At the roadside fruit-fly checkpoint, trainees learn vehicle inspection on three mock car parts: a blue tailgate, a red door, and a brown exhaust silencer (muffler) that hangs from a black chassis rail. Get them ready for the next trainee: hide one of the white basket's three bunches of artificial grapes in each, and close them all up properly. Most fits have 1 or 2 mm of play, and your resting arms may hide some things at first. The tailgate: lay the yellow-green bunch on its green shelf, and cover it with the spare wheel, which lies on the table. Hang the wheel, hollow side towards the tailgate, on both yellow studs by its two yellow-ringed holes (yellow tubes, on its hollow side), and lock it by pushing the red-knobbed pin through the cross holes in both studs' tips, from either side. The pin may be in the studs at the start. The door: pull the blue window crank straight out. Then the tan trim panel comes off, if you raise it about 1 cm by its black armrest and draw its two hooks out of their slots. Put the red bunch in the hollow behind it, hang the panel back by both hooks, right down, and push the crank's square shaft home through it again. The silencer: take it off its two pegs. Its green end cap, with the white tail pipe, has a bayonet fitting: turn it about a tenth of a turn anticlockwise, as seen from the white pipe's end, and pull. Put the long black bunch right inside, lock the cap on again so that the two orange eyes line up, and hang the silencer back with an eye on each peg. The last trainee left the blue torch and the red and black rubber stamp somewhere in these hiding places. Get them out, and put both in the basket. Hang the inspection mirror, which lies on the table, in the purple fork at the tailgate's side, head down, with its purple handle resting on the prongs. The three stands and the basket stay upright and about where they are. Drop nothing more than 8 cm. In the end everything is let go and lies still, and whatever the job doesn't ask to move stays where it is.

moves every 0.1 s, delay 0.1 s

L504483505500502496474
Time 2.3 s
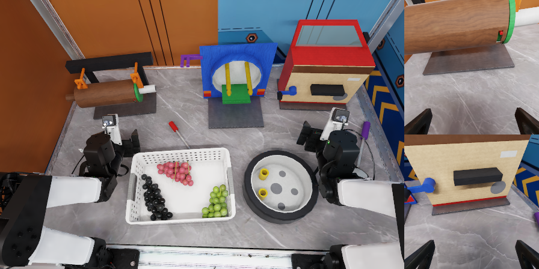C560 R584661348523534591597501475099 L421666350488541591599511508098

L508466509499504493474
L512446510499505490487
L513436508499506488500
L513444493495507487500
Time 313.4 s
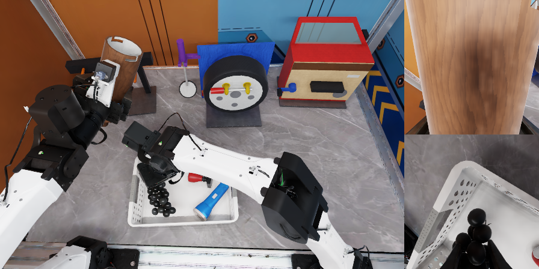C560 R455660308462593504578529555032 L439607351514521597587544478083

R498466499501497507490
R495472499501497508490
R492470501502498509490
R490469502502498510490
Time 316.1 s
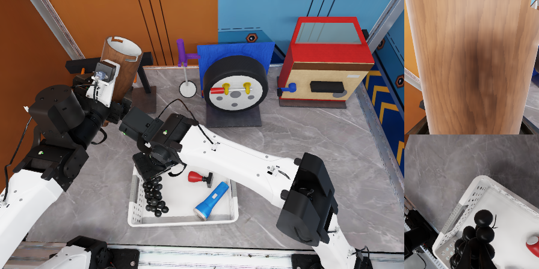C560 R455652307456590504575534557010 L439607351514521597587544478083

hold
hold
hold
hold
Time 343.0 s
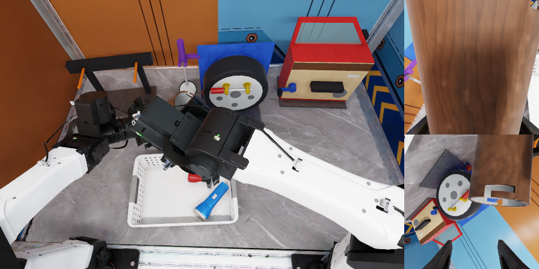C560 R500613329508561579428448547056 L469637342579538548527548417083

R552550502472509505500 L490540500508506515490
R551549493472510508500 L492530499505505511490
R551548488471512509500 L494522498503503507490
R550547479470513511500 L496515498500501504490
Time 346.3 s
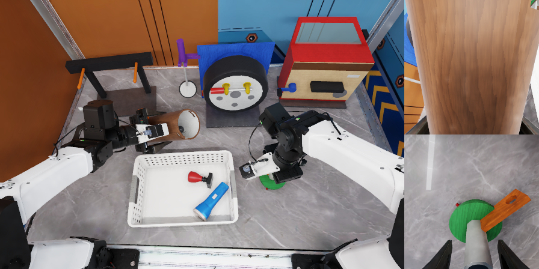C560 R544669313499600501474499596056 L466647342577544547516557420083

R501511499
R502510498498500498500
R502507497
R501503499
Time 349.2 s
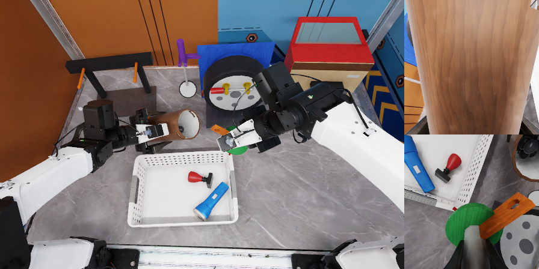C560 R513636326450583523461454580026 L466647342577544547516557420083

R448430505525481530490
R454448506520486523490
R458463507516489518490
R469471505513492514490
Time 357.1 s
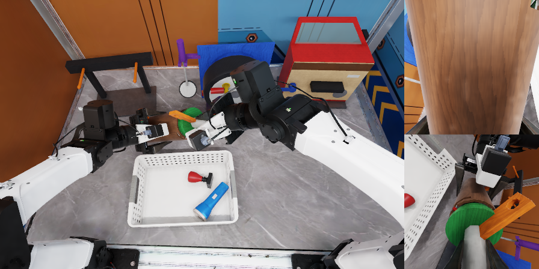C560 R490625330426560530466428561026 L466647342577544547516557420083

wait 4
R500501502
R498503503499500500490
R499502503
R499502502
hold
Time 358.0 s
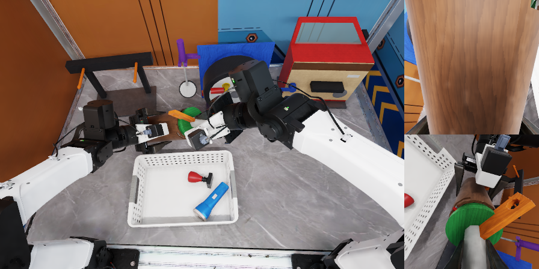C560 R490625331426561529466429561026 L466647342576544547517557420083

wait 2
R498502501
R496504501
R494506502
R494506503
R494507503500499501490
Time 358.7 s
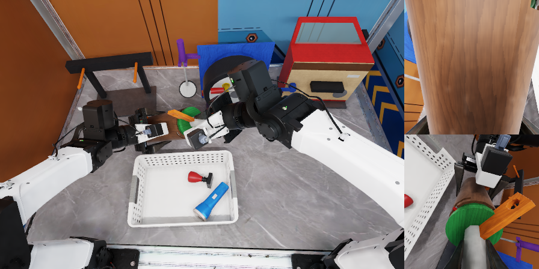C560 R489626331426560529466428561026 L465647342576544548518557420083

R494508503 L502499499
R495507502 L502499499
R496507502 L502499498
R497505501 L502499499
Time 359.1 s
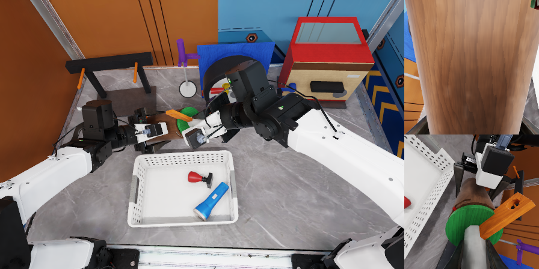C560 R488627332425560529466428561026 L465647342576544548518557420083

R498504501 L502500499
R499504501 L502499499
R499504501 L502499499
R499504501 L502500499
R499504501 L502499499
R500503500
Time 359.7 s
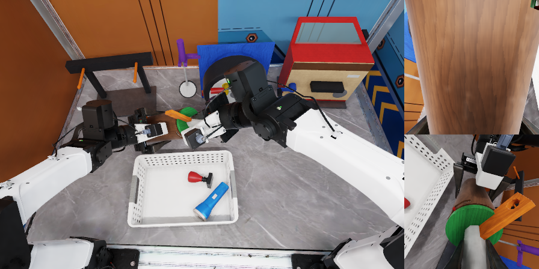C560 R487627332425560529466428561026 L465647342576544548518557420083

R500503500
R501502500
R501502500
R501502500
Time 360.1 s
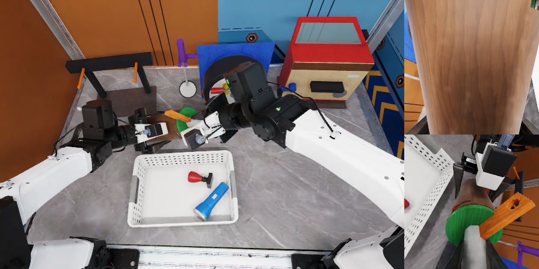C560 R487627332425560529466428560026 L465647342576544548517557420083

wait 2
R500502499495504501490
R500504499490508502490
R500503500486511503490
R501503500483513504490
R501502501482514504490
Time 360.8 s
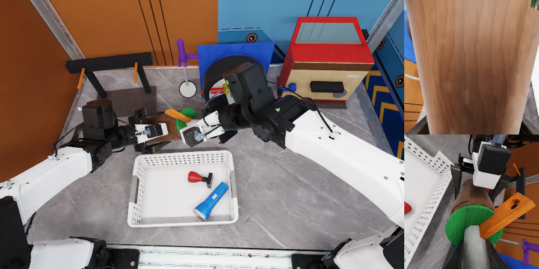C560 R487628332425560528471432567026 L465647342576544548517557420083

R500502501482515505490 L501498501
R500502501481516505490 L501498501
R500501501481516505490 L501498501
R500500501481516505490 L501498501
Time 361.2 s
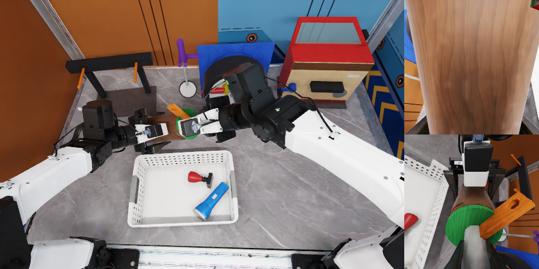C560 R487628332425560529486444581026 L465648342576545547517557419083

R500500501482516505490 L501498501
R500499501482516505490 L501498501
R500498502482516505490 L501497501
R500498502486512504490 L501497501
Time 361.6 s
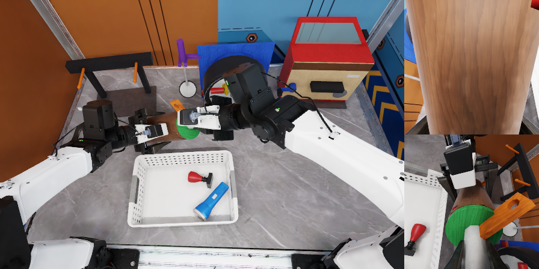C560 R487628332426560529500457590026 L465648342576545547517557419083

R500498502491508502490 L501497501
R500498502495505501490 L501497501
R500498502497503500490 L501497501
R500498502497503500490 L501497501
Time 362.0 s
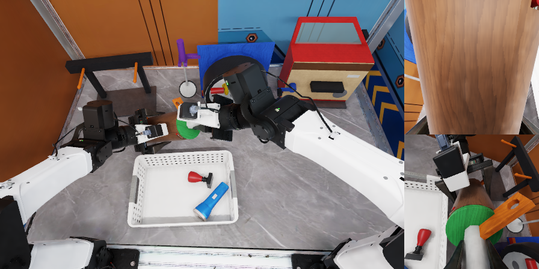C560 R487628332426560529505462592026 L465648342576545547517557419083

R500498501497503500490 L501497501
R500498501498503500490 L501497501
R500499501498502500490 L500498501
R499499502498502500490 L500498501
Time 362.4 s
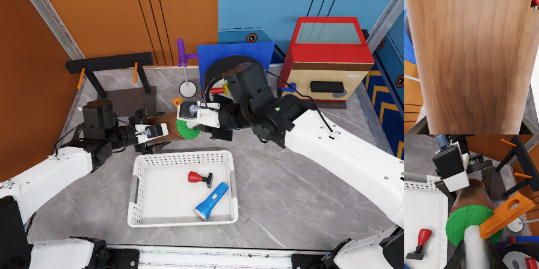C560 R487628332426561529505462592026 L465648342576545547517556419083

R499499502 L500498501
L500498502
L499498502
L499498502
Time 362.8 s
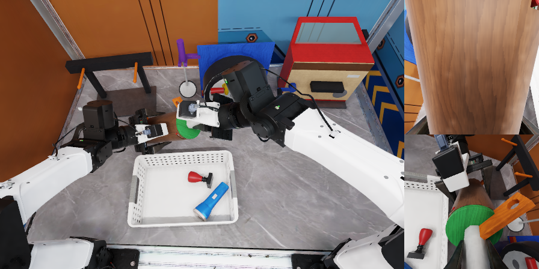C560 R487627332427561529505463593026 L465648342577544547517556419083

R499500502499502501530 L499498502
R499500502499502501530 L499498502
R499500501500501501525 L499498502
R501500496 L493503505500497503490
R501499494502496499500 L490505506499495504490
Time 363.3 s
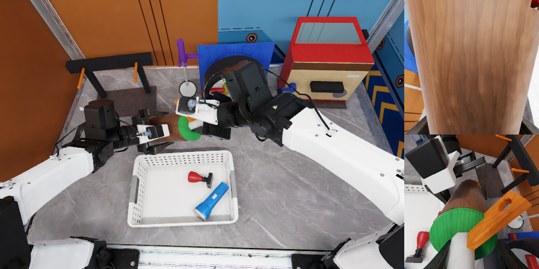C560 R487628334427561532511465593055 L468646340580541544515557419083

R501499494502496499500 L491505505499495503490
R501499495502496499500 L492505504499495503490
R501499495501496499500 L492505504498496503490
R501499495501497500500 L493505503498496503490
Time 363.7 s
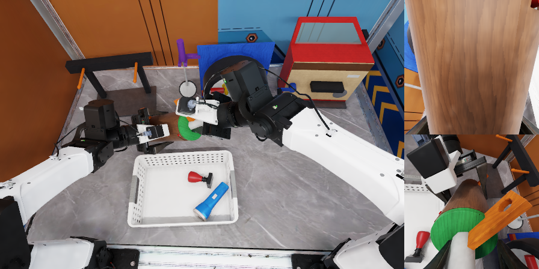C560 R487628334427561532510464593055 L467646341579542545515558420083

R501499495 L496504502498497502490
R501499495 L498502501
R502500496
R502500497
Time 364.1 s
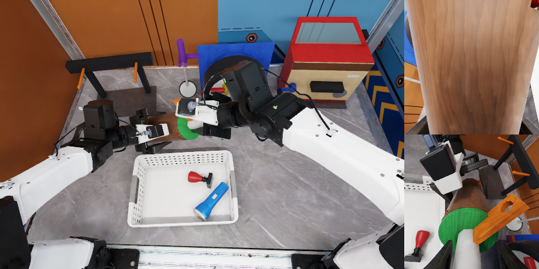C560 R487628333427561531508463593055 L466647342576545547516557419083

R501501498 L501498500
R501501499 L501498500
R501502499 L501498500
L501498500
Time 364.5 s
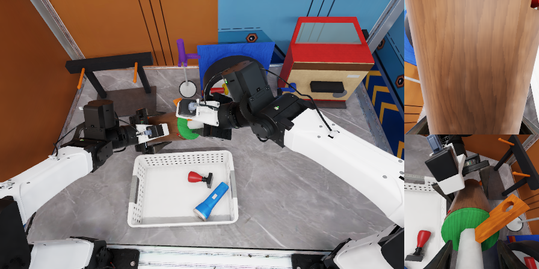C560 R487628332426561530508463593055 L466647342576545547516557419083

hold
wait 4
R511491497
R522482493
R530475490
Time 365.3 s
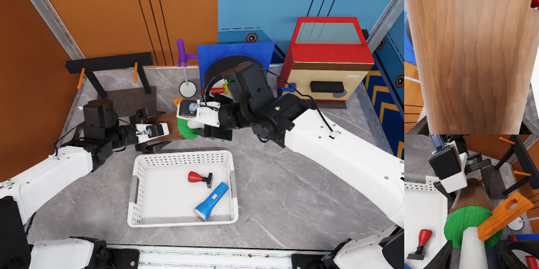C560 R489626331427561530507464593055 L466647342576545547516557419083

R534473489
R533478489 L485504512504495504490
R530483489 L469508524508490509490
R519491493498499498500 L455512533512486514490
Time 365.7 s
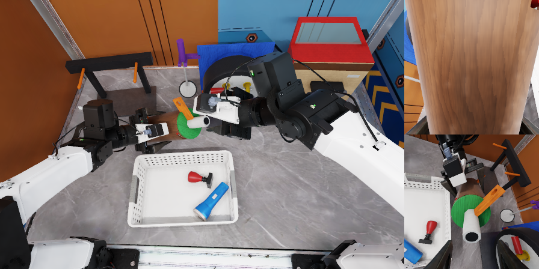C560 R499617327426560531509463592055 L463647343575545549518558420083

R510495497 L447514538514483518490
R502496500 L445515537514483520490
R500495502 L444514535513484521490
R500494503 L441512533512484522490
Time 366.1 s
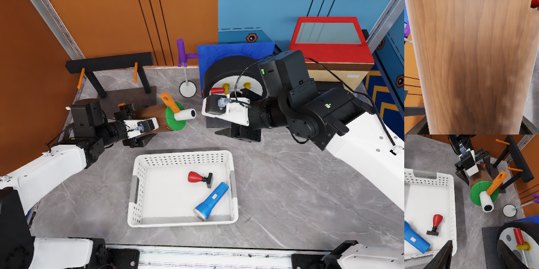C560 R502617325427562530509466593055 L448651353558549565521569430083

R499493504 L439511531512484523490
R499495504 L437509528511484523490
R500498503 L436509525510484524490
R500502503 L435508522509483524490
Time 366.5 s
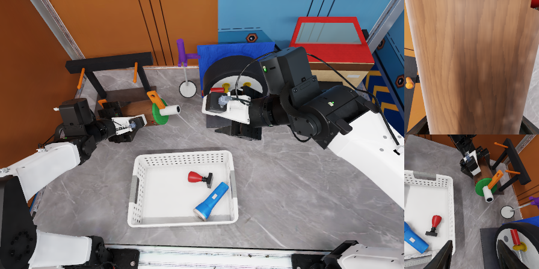C560 R502615326426561530508464593055 L433654359540552575518576438083

R500503502 L434507519508483524490
R499503502 L442506519506486522490
R499503501 L450505519505488519490
R499503501 L464500527505492515490
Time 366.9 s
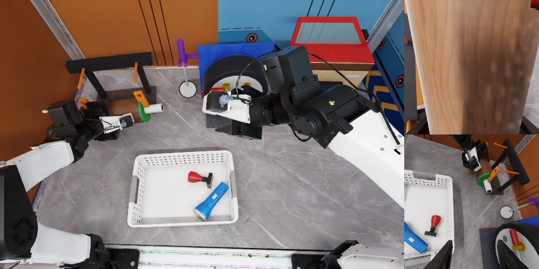C560 R502615326427561530508464593055 L414657364517555582511582443083

R500502500 L475496534505495511490
L483494528505496508490
L488495518505497506490
L492499507503498505490
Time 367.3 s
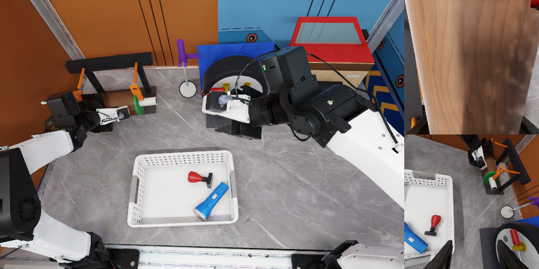C560 R502615326427561530508464593055 L410656371511553584508584446083

L493502505502498504490
L493502505502498504490
L493502505502498504490
L494502504502498503490
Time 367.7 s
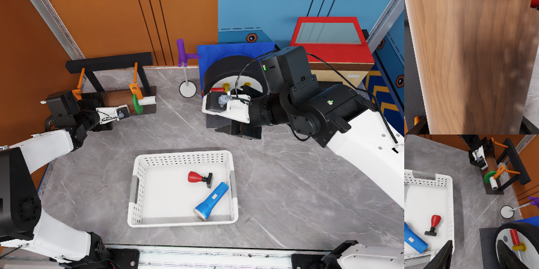C560 R502615326427561530508464593055 L409656372510553584507584446083

L495500503502498503490
L497499502
hold
hold
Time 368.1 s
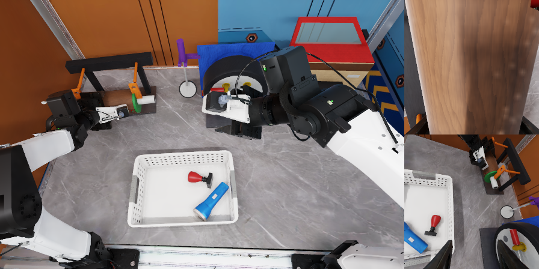C560 R502615326427561530508464593055 L408656373508551585506585448083

L501503498
L501504498
L501504498
L501504498
L501504498
L501503498
L501503498
L501503498
L501503498
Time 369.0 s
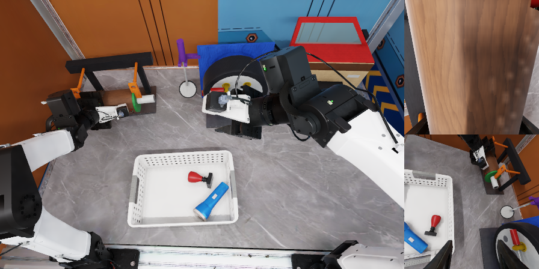C560 R502615326427561530508464593055 L408656373507551586505586449083

L500502499
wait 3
L501501502
L502501504
L501500507
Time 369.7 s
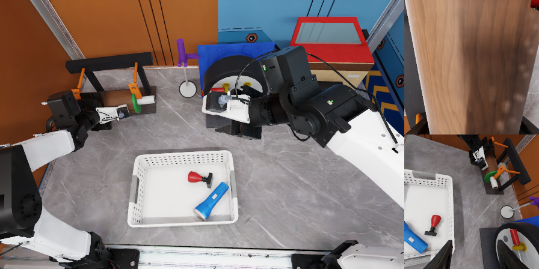C560 R502615326427561530508464593055 L408657373507552585506585448083

L499497509501500499490
L499494511
L499489514504500500490
L499486513505500500490
